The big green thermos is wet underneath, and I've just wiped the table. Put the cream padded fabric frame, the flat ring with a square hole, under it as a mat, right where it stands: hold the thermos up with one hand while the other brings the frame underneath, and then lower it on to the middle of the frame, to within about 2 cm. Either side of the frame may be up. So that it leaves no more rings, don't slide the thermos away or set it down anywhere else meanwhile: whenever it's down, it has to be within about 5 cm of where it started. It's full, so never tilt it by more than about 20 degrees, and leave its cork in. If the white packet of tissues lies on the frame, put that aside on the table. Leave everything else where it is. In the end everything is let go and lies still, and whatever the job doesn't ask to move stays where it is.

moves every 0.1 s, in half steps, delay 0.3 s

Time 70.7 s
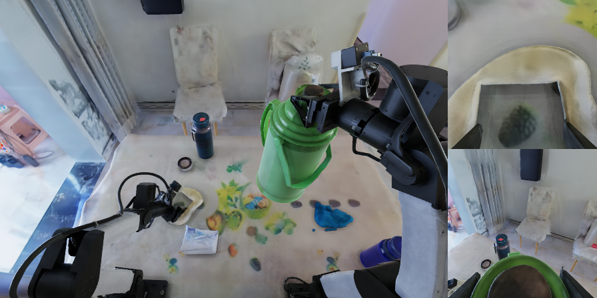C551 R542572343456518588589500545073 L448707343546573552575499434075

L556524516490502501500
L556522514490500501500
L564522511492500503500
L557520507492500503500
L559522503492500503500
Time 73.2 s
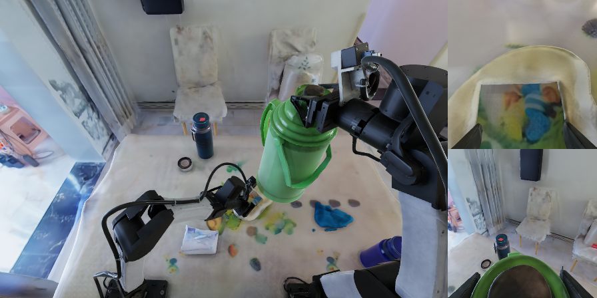C551 R542572343456518588589500545073 L524704345558570541559499419075

L507556489493498509500
L499550492495498509500
L498538496497498506500
L498532496497498506500
L497532494497498506500
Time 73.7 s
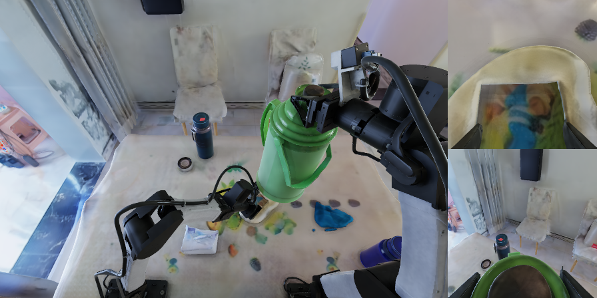C551 R542572343456518588589500545073 L527708344557571541559499419075

L497532494497498506460
L495534495497498506460
L495528495497498506474
L496518496498498504494
L498508498
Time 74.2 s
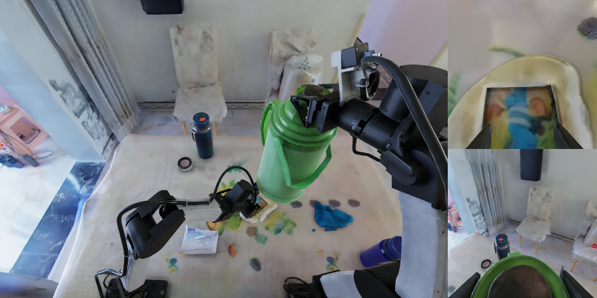C551 R542572343456518588589500545073 L527709344556572541560499420036

L500500500
hold
hold
hold
hold
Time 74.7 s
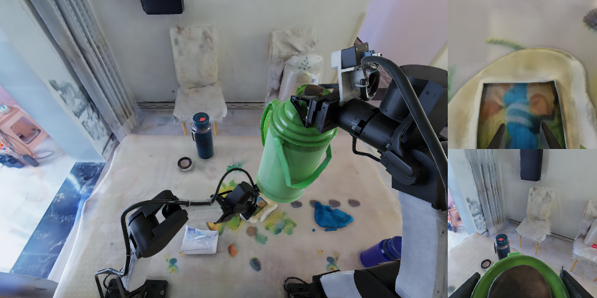C551 R542572343456518588589500545073 L527711344555573541560500420031

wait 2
L492486501
L484470504
L459462513
L440450521503502494500
L416444526505502493500
L406454521504504496500
